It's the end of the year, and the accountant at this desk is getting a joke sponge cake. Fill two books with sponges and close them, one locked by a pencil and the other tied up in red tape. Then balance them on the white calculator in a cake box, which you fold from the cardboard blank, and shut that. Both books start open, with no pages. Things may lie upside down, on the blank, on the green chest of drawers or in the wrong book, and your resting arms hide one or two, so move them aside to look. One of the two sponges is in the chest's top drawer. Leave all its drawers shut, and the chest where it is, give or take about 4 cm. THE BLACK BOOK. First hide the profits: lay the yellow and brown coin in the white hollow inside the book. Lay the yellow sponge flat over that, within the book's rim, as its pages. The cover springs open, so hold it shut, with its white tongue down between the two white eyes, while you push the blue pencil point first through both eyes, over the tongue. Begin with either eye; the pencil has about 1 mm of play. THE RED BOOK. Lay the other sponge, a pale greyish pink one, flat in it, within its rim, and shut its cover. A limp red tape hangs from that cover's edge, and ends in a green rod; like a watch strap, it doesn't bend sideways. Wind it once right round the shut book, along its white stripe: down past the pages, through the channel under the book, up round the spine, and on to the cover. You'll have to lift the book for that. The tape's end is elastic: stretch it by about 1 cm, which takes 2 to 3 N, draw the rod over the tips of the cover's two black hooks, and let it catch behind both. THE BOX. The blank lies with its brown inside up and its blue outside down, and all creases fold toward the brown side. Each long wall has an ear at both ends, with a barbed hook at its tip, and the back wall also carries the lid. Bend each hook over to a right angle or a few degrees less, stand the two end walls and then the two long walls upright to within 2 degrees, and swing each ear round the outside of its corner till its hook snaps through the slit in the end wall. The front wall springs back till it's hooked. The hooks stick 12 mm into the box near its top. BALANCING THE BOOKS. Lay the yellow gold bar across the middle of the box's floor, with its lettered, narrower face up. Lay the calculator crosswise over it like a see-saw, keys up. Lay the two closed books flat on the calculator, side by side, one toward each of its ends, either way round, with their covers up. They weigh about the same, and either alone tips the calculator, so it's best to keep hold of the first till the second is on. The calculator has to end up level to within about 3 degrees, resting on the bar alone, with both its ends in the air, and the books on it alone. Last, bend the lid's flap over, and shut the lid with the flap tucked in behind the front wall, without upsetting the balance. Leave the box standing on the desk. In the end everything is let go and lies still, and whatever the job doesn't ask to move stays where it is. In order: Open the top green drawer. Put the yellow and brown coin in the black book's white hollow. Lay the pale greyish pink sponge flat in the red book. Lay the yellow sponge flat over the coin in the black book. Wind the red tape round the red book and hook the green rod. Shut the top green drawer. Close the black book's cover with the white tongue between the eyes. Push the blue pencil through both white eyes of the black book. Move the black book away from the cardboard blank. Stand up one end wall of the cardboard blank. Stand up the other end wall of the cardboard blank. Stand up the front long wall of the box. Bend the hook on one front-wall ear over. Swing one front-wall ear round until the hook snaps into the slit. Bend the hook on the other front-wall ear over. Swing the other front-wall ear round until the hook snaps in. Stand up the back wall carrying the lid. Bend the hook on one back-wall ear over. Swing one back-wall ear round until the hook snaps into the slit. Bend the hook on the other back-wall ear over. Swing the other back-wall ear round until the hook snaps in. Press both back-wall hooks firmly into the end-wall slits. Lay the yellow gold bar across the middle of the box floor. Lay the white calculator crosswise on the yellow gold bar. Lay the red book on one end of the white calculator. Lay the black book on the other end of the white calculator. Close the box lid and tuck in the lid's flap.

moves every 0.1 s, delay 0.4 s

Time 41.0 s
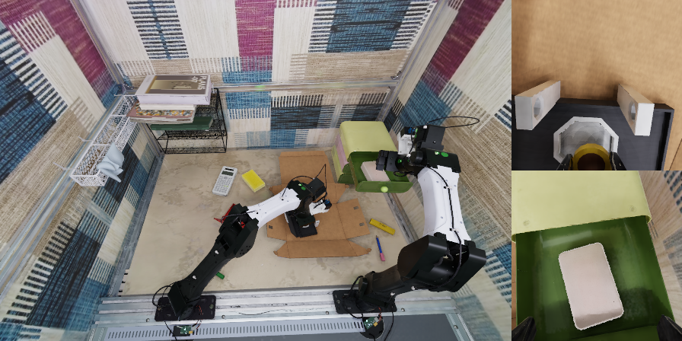C551 R618654379513577563598501479093 L546719353523597504527498404026

L504498506502501497490
L503498505502501498490
L502497505
L502497504
